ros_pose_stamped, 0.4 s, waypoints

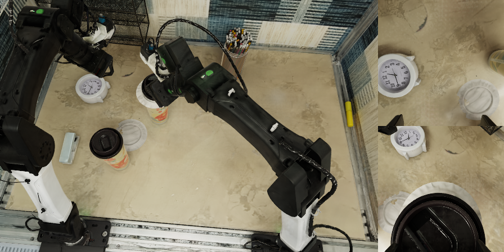R 381 86 233, 43 52 -74, 77 -64 0, 65. L 437 269 223, 30 -14 -94, -43 -90 0, 69. Camera -19 -21 834, 43 3 -90, 8 -100 1
right_pose: {position: {x: 0.3809, y: 0.0858, z: 0.2331}, orientation: {x: -0.845, y: -0.394, z: -0.327, w: 0.154}}
right_gripper: {position: 0.0651}
left_pose: {position: {x: 0.4375, y: 0.2688, z: 0.2229}, orientation: {x: 0.962, y: -0.217, z: 0.163, w: 0.037}}
left_gripper: {position: 0.0691}

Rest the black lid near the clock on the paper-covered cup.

right_pose: {position: {x: 0.3921, y: 0.0992, z: 0.2137}, orientation: {x: -0.849, y: -0.395, z: -0.317, w: 0.150}}
right_gripper: {position: 0.0504}
left_pose: {position: {x: 0.4381, y: 0.2696, z: 0.2229}, orientation: {x: 0.962, y: -0.217, z: 0.163, w: 0.037}}
left_gripper: {position: 0.0701}
